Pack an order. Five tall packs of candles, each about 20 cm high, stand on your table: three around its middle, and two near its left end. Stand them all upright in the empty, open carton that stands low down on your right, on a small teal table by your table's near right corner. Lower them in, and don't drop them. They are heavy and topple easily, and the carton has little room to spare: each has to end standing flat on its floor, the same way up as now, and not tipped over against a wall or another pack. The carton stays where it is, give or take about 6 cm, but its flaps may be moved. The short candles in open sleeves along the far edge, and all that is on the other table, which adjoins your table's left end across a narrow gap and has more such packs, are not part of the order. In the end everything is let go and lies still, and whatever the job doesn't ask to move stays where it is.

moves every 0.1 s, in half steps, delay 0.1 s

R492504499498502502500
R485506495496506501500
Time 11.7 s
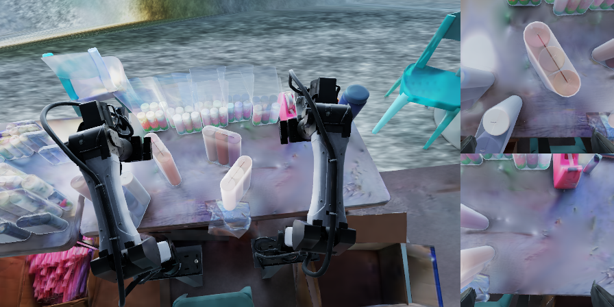C557 R541653368494588547599499513092 L419652353495587549599499511092

R469514492494512501500
R457518488490518500500
R452522483490524500500 L501504504500498502500
R451522481490532500500 L501508508498494502500
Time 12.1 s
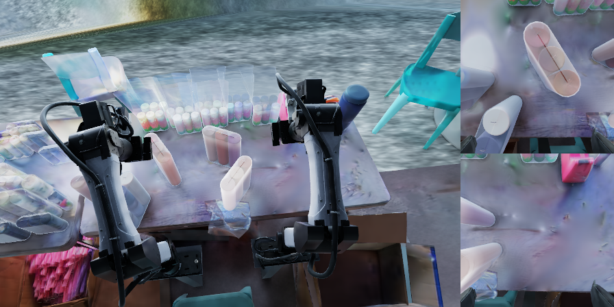C557 R535656367494590543599501512092 L419652353495587549599499511092

R451526481490536500500 L501514516496488501500
R451524481490538498500 L501522527494482499500
R451526481490540498500 L502530535492474499500
R450530485490540498500 L503536539490468498500
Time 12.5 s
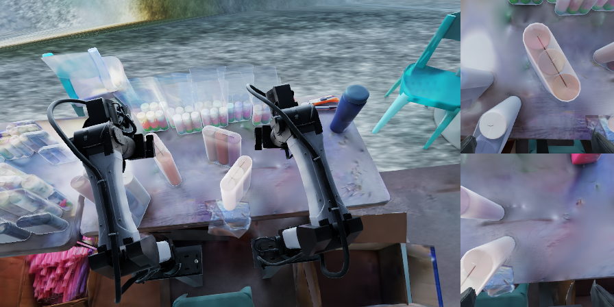C557 R524660363499593536600501502092 L420654356493588547599500515092

R448530484492540499500 L503542541490464498500
R446530484494540499500 L502546543490460498500
R444530482494540501500 L502548543491456496500
R443530479496542501500 L504548543491456496500
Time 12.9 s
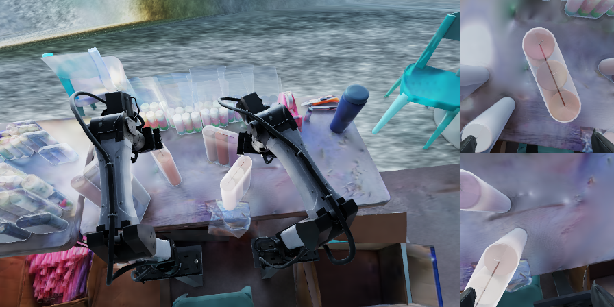C557 R513666360504595530599499488092 L422660363488591540596500528092

R445530480496540501500 L505546541492456497500
R451528481496538501500 L505536538496460499500
R462524485498534502500 L504526533500466500500
R479514492500526500500 L500510522502476500500
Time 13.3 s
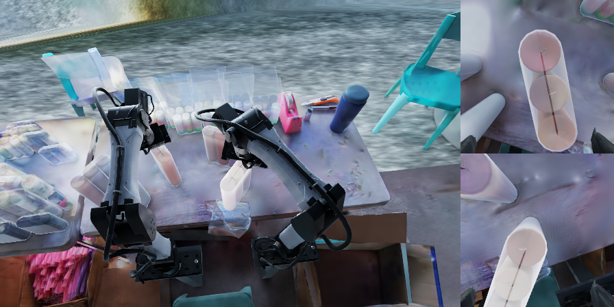C557 R503671355508597524596499474092 L424669369483594531589501545092

R483510493502520500500 L498506520504480501500
R485512491502516498500 L500504520504482501500
R483514491500514498500 L502504523504484501500
R485514493498514498500 L502504523504486501500
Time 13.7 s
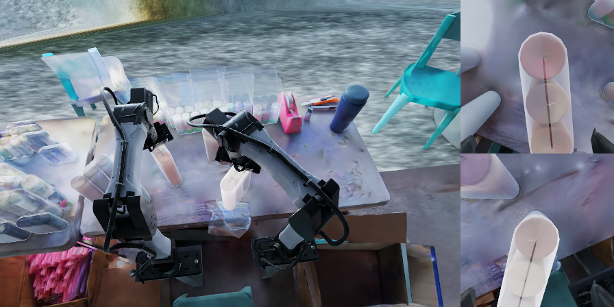C557 R499673353508597522594500465092 L424672370481594527585501553092

R487512496500512498500 L502500523506488501500
R487510494500510498500 L502496523506488503500
R489508492500510498500 L502496521506488503500
R489510494500510498500 L502498521504490503500
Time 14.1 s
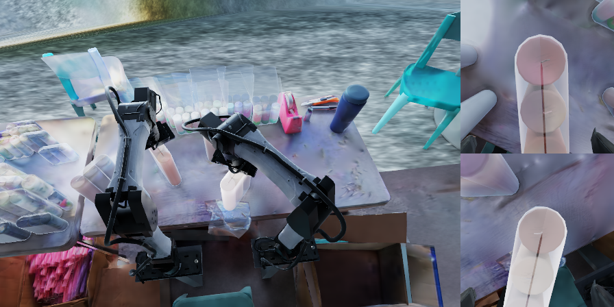C557 R497675352509597521592500461092 L425674372480595525582502557092

R491508496500508498500 L501496518504492501500
R496506497501506496500 L499494514506494501500
L500492510506496503500
L500490510506496503500
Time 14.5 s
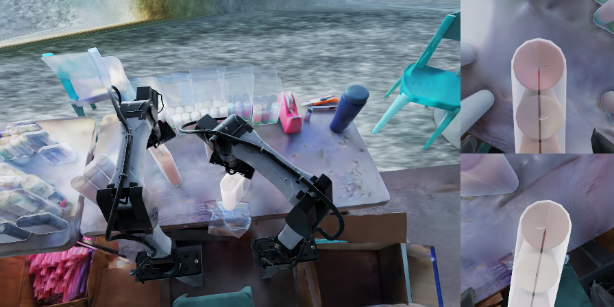C557 R496676351509598520590500457092 L425675373480595524580502560092

L500490510506496503500
L500492510506498503500
L500492510
L499494506
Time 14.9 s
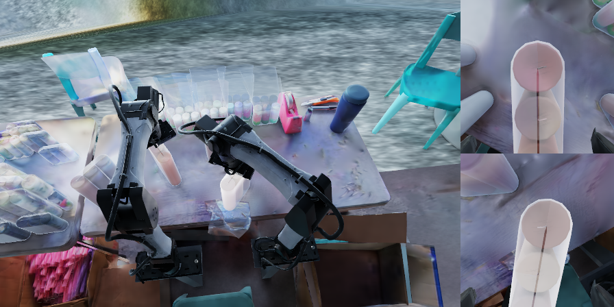C557 R495676351510597520590500457092 L425674374479594525580501560092

L499496504
hold
hold
hold
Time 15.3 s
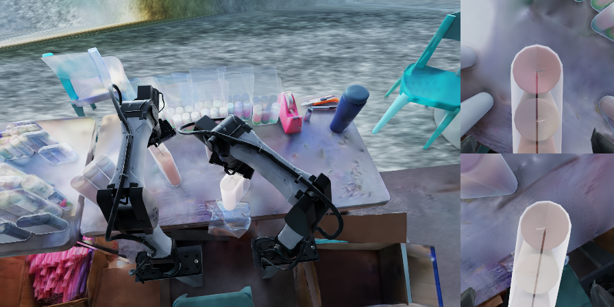C557 R496676352511597521590499457092 L425674374478594526579501561092

hold
R498512500500502502500
R500524500500506502500
R500542500500514500500
R500550502502520502500
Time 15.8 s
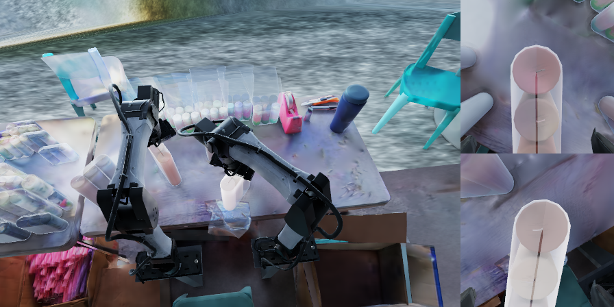C557 R496679351513597519589497455092 L425674375478594527579501561092

R500548500502520502500
R500542500502520502500
R500530502503516505500
R500524502503514505500
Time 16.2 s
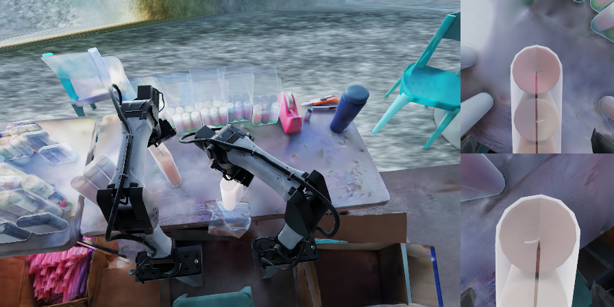C557 R496688351515597518585496447092 L425673375478594527579501561092

R500514502504508503460
R500504502504506503460
R497498504504502503460
R497498504503502505460
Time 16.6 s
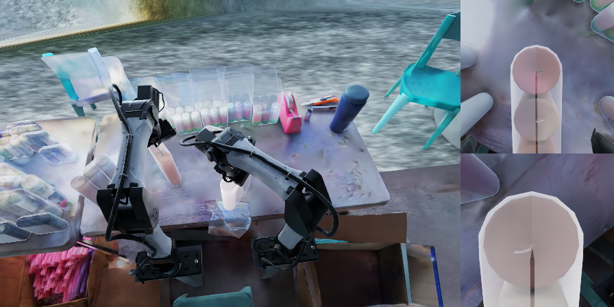C557 R497690351516597517583496444050 L425673375478594527579501561092

R497498504502500502460
R497498504502500502460
R498498502502500502460
R498486502502494502490
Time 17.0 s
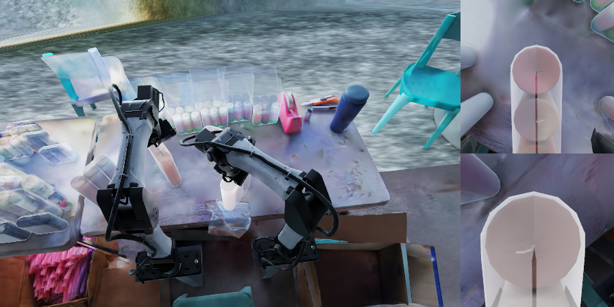C557 R497690351516597517583497444048 L425673375478594527579501561092

R498474502502488502490
R501452504504480503490
R503430505504470503490
R529424507505476505490
R550422515510484510490
R553428520514490511490
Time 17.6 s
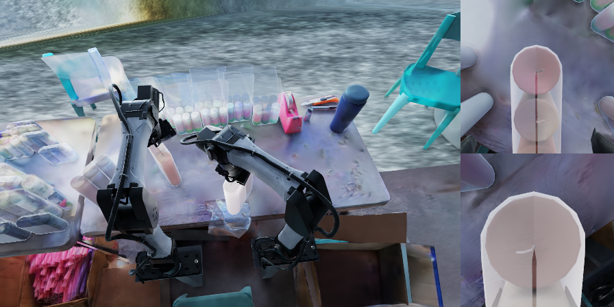C557 R499688349517598513587491452048 L425674375478594527579501561092

R569432512517496509490
R580444506515500507490
R591454504513506504490
R573462503512502502490
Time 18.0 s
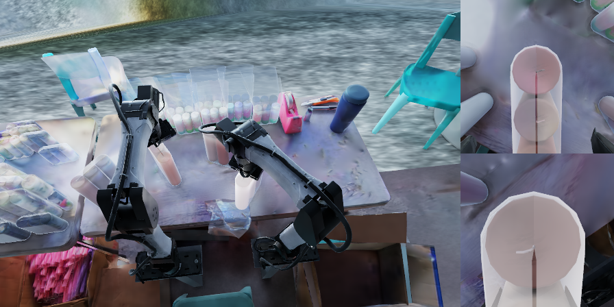C557 R510683351514598515586496449048 L425674375478594527579501561092

R571466499510502502490
R578468498510506502490
R590466498510510502490
R565464498512504500490
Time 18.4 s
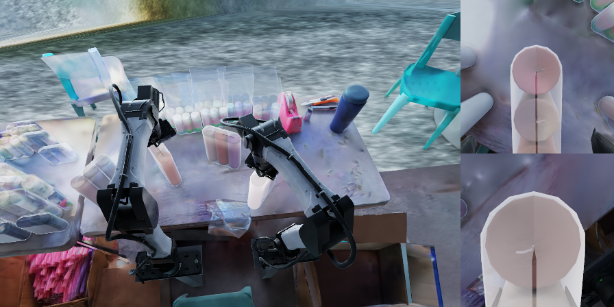C557 R522682350515598513582496442048 L425674375478594527579501561092

R564464495510502500490
R572464493510504502490
R580464494510508500490
R583460489511508498490
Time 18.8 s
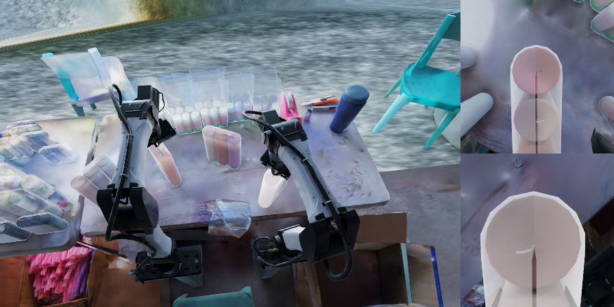C557 R533681350515598513576497436048 L425674375478594527579501561092

R583460489509506497490
R573462489509504497490
R571458489511504498490
R574454487513504498490
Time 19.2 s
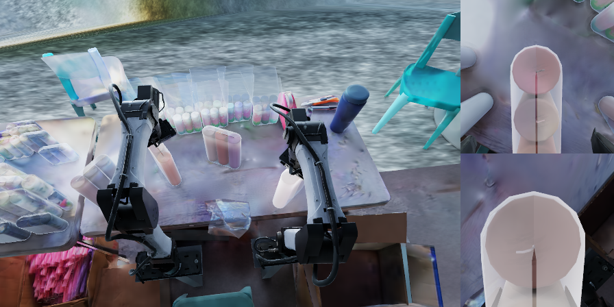C557 R547680348516598509569495428048 L425674375478594527579501561092

R567452490514504499490
R569450488515502497490
R571446489517504497490
R564444493517502495490
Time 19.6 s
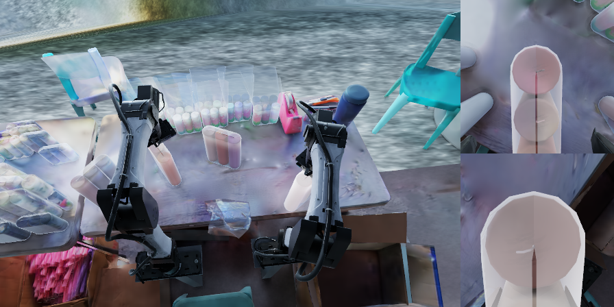C557 R559680344516599506563495422048 L425674375478594527579501561092

R569444492518502493490
R573450491518504493490
R571454490516504493490
R575458491516504493490
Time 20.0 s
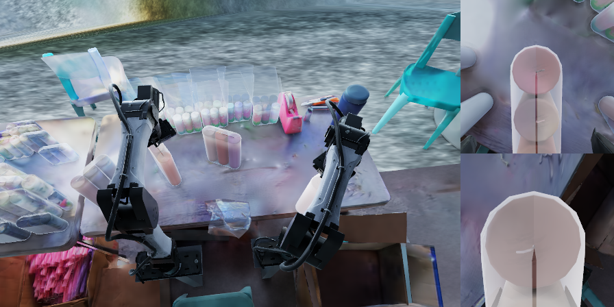C557 R570678340515599505555496417048 L425674375478594527579501561092

R579462490516504493490
R579462488516506491490
R579468482516504489490
R579472480516504489490
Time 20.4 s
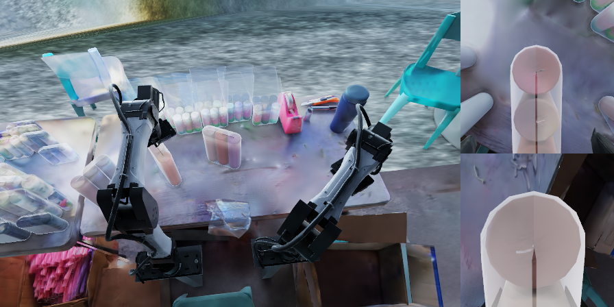C557 R581680334515599504547496412048 L425674375478594527579501561092

R582478476514504488490
R557478486512500490490
R554486483510500492490
R557492478512500492490
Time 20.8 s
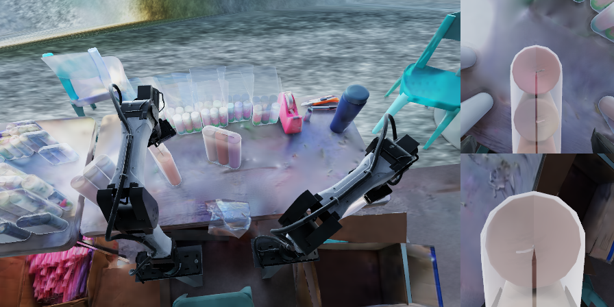C557 R593681329517599504540497408048 L425674375478594527579501561092

R569504468510504492490
R553500475507502493490
R545506476507500493490
R550510472508502491490
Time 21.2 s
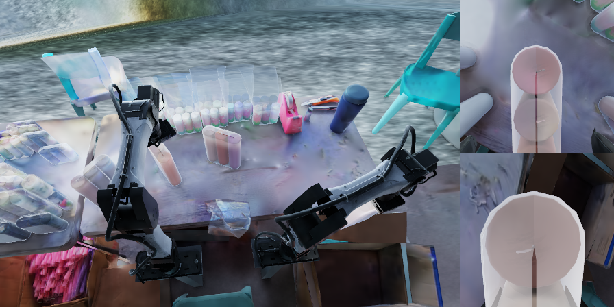C557 R601686323517598504534498406048 L425674375478594527579501561092

R563516467508504491490
R549506474507502493490
R545510474507500493490
R550514472508502491490
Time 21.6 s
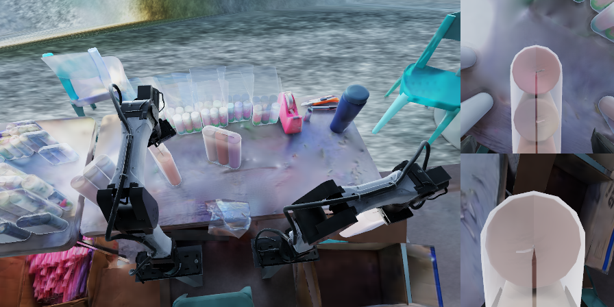C557 R609693317517599503528498404048 L425674375478594527579501561092

R561522468508504489490
R547512478508500491490
R543514477508500491490
R545518474508500491490
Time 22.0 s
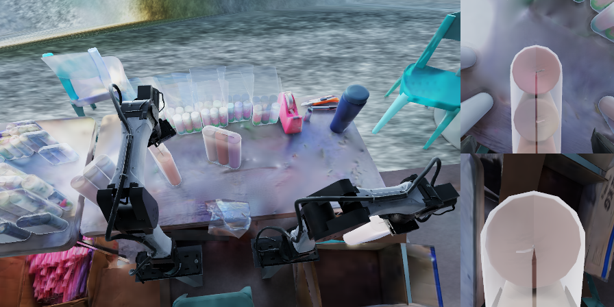C557 R615701311517599502524498403048 L425674375478594527579501561092

R559528468508502489490
R547514476506500491490
R542516479506500491490
R547520478506500489490
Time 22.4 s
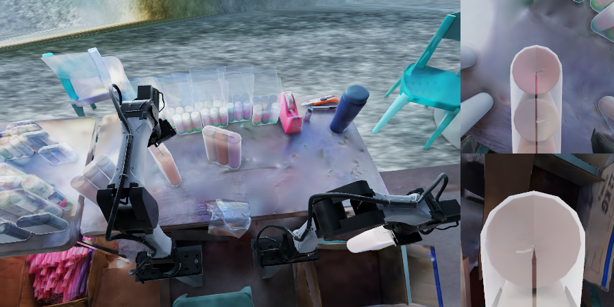C557 R621710305516599502519498402048 L425674375478594527579501561092

R558530470506502487490
R545518476506502491490
R539520477505500493490
R545526478506500491490
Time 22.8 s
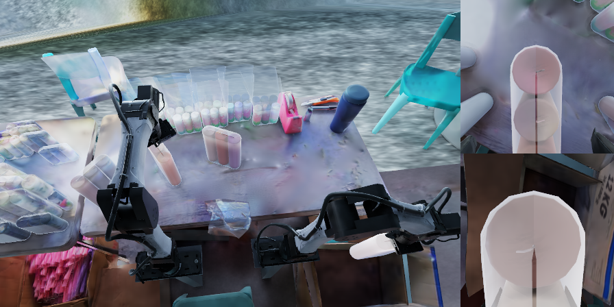C557 R626719300517599501516498401048 L425674375478594527579501561092

R554534473506500487490
R547520478506500489490
R535514486508498491490
R532510494508498489490
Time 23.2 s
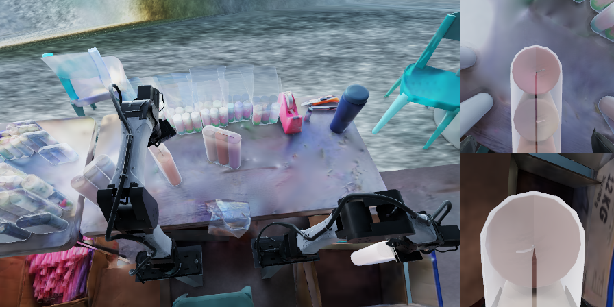C557 R630729296516599500512498401048 L425674375478594527579501561092

R538508495506496487490
R533502496506496489490
R531496497506496489490
R531490497506496489490
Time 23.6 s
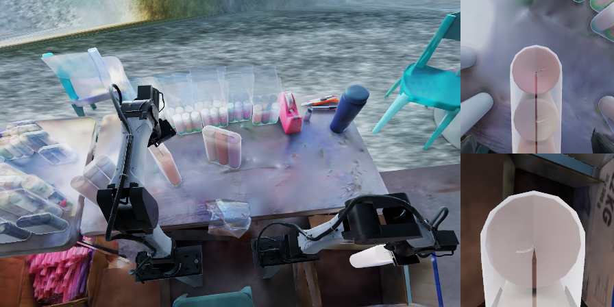C557 R631735295516599500512498401048 L425674375478594527579501561092

R533488496506498487490
R533486496506498487490
R533486496506496487490
R531486497506496489490
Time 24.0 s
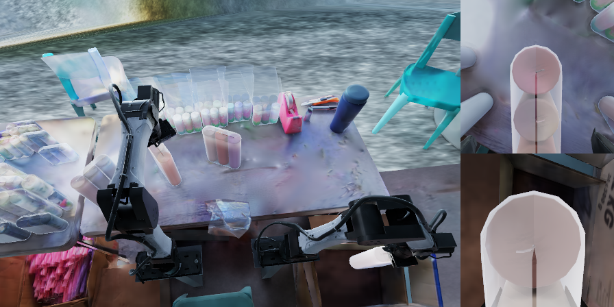C557 R632738294517599500511498401048 L425674375478594527579501561092

R529484499506496489490
R528478501508496489490
R528474501506496489490
R530470501506496487490
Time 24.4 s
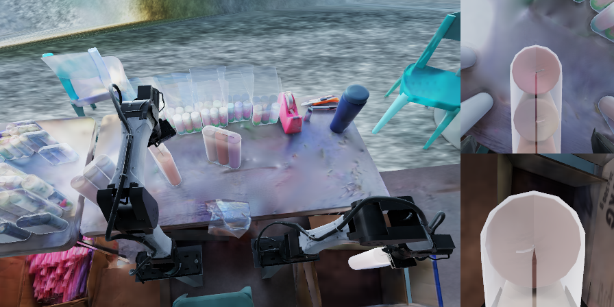C557 R631740293516599500511498401048 L425674375478594527579501561092

R530470501506496487490
R530470501506496487490
R530470501506496489490
R528472503504496489490
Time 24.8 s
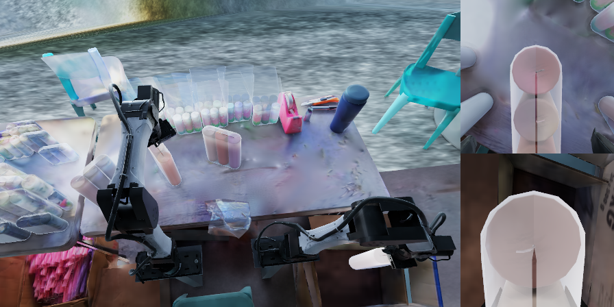C557 R632740293517599501511499401048 L425674375478594527579501561092

R528472503504498489490
R526474503502500490490
R522476500502500490490
R516480499499500492490
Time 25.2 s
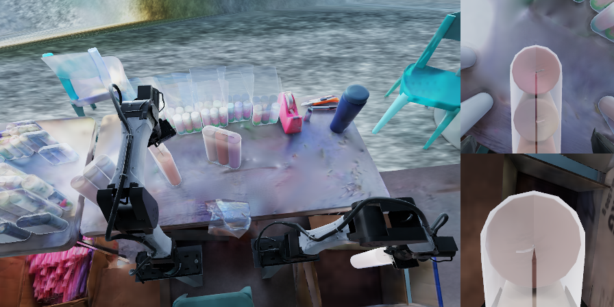C557 R634739294519598503513501401048 L425674375478594527579501561092

R508484499
R504488499
R502490498
R502494500
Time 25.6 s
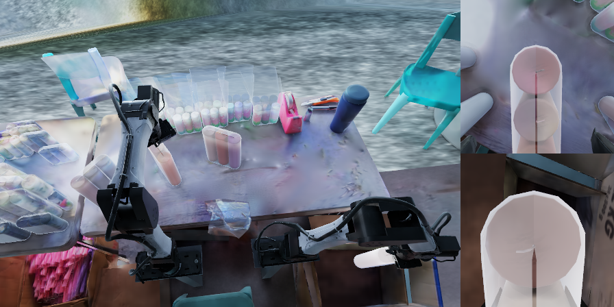C557 R635737294521598504513501401048 L425674375478594527579501561092

hold
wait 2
R503518494
R508532489500498502490
R496560489499498506490
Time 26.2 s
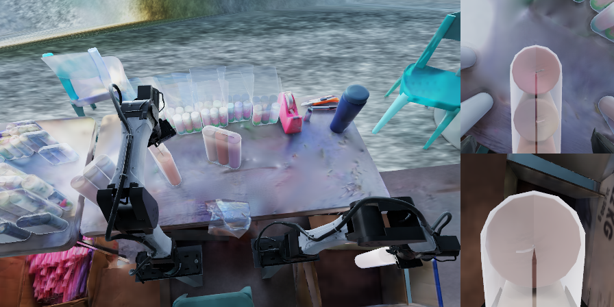C557 R636737294523597503513501401048 L425674375478594527579501561092

R477590492500498512490
R460600499499498518490
R443614502500498524490
R433622502500498524490
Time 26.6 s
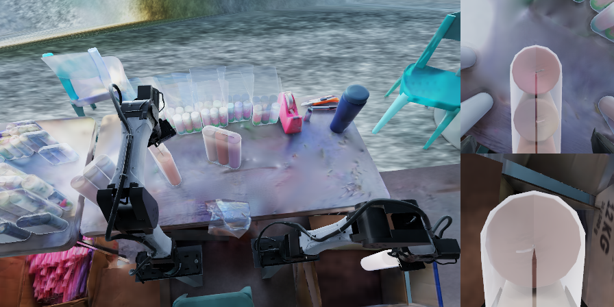C557 R640741292527596503513499401048 L425674375478594527579501561092

R441632501500498522490
R443636502500500522490
R456636506500500520490
R467634512501500518490
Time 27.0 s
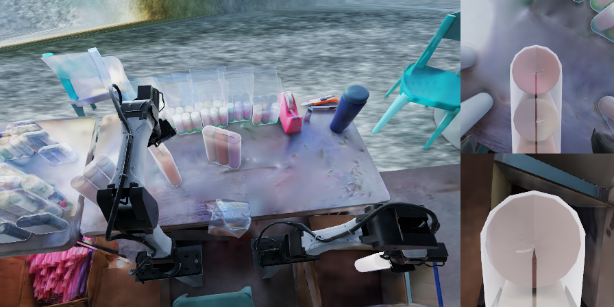C557 R639754292526597503514499401048 L425674375478594527579501561092

R469616513501500516490
R488606520501500514490
R509596528501498508490
R521590532
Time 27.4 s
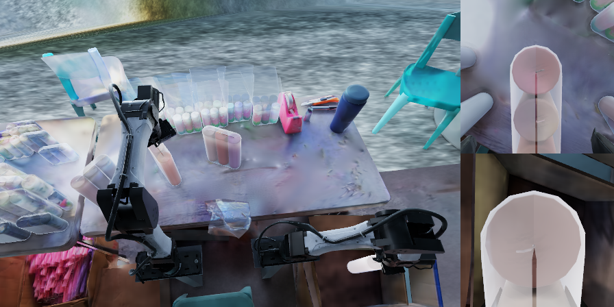C557 R639768293522597503514500401048 L425674375478594527579501561092

R514596533501500506490
R503606531500502510490
R489608525499504514490
R478612522499504516490
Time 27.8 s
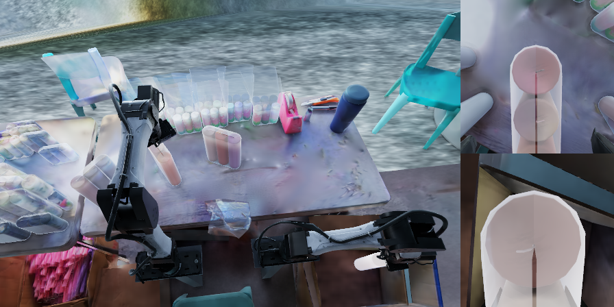C557 R649777297526596504516500401048 L425674375478594527579501561092

R474608518499504514490
R475602514498504512490
R470580509498504512490
R464574508498504512490
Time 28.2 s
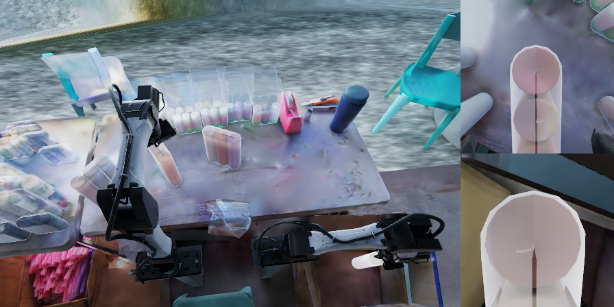C557 R652788299525597505516501401048 L425674375478594527579501561092

R462572505498502512490
R462574505498502512490
R456570506498502512490
R454566506498502512490
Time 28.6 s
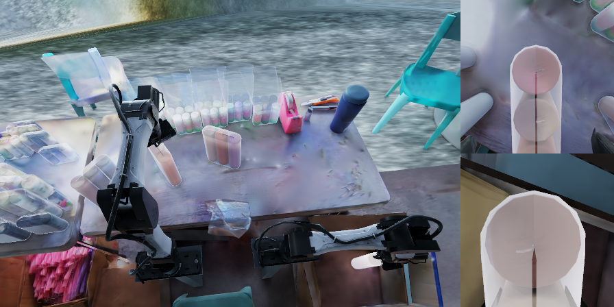C557 R653793299525597505516501401048 L425674375478594527579501561092

R454564506498502512490
R456562506498502512490
R456558506498502512490
R455554500498504512490
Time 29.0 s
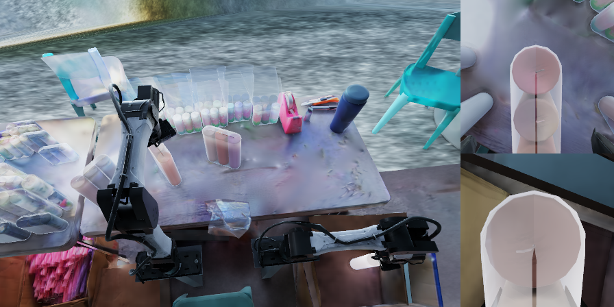C557 R653796299525597505516501401048 L425674375478594527579501561092

R454550494498506512490
R454548494498506512514
R454548496498504512514
R454548498498504512512
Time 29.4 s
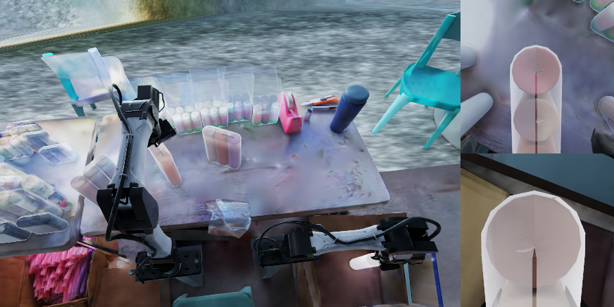C557 R654796300526596505516501401054 L425674375478594527579501561092

R431556498497504518500
R421562498498504522500
R419562498498504522500
R419560496498504522500
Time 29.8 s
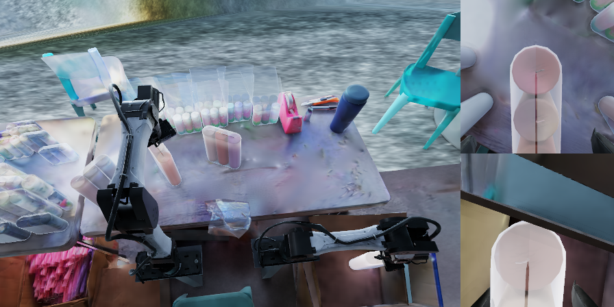C557 R657794300530595505516501401060 L425674375478594527579501561092

R425558497498502522500
R442548498497502518500
R462530497498500510500
R484512497
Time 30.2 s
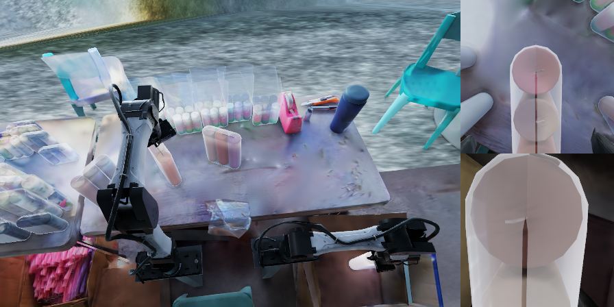C557 R649801299522598504514501401060 L425674375478594527579501561092

hold
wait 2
R504500501
hold
hold
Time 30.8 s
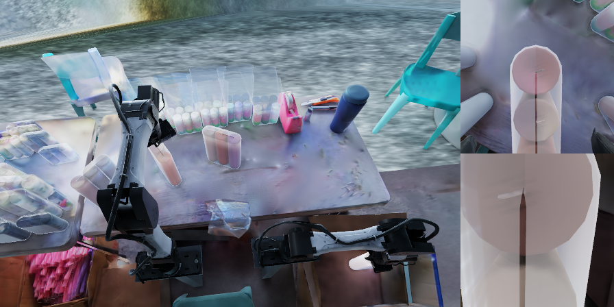C557 R647802299521598504514501401060 L425674375478594527579501561092

hold
R502480500
R502462500
R502426500
R516382501
R533340506500490490500
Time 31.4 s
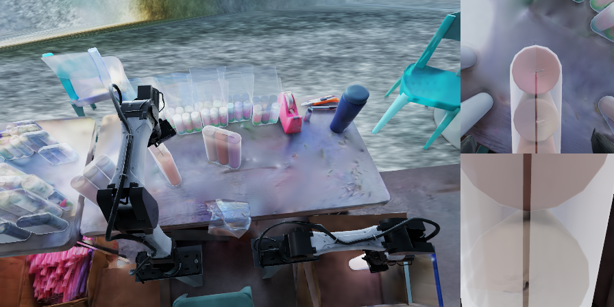C557 R641800299515599504514502401060 L425674375478594527579501561092

R539322509500482488500
R511328518500468490532
R485340528501458494532
R460352542500452498515
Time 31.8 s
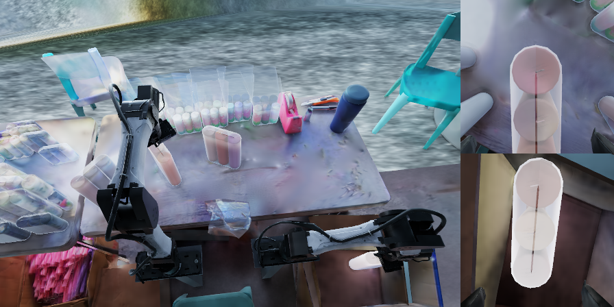C557 R643776299516599504521500402084 L425674375478594527579501561092

R454358555503448496500
R448362562503448494500
R442366563503448496500
R436372564503448496500
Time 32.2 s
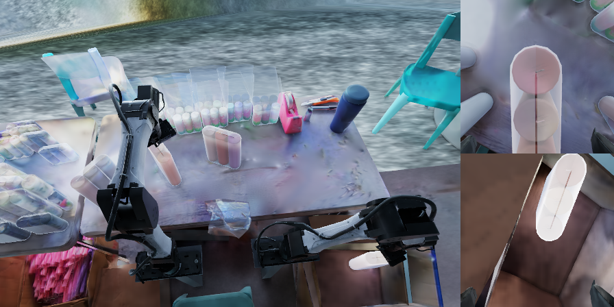C557 R633756305511599506542501409091 L425674375478594527579501561092

R431376567503448496500
R425382568505448497500
R422386569505450497500
R418392571505450497500
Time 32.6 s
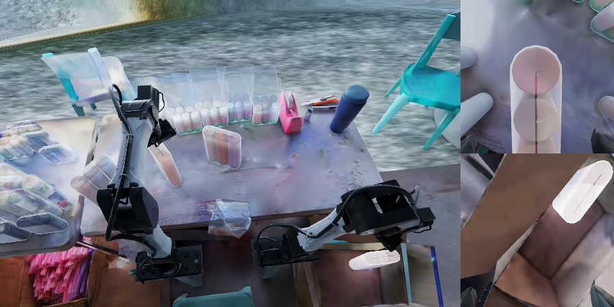C557 R620738315507599507563501423091 L425674375478594527579501561092

R414396572505450495500
R410402573505450495500
R406408572505450497500
R403414574505450497500
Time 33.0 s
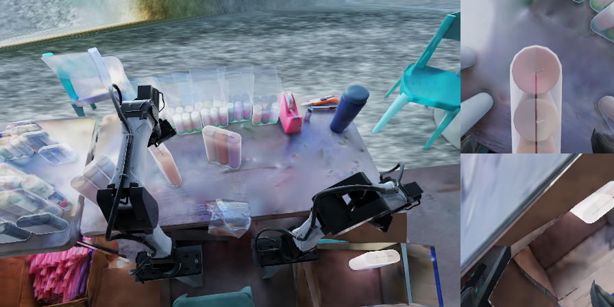C557 R606722326504600508581501442091 L425674375478594527580501561092

R401418574505452497500
R415424566507458495500
R430430559509466496500
R443434555509470494500
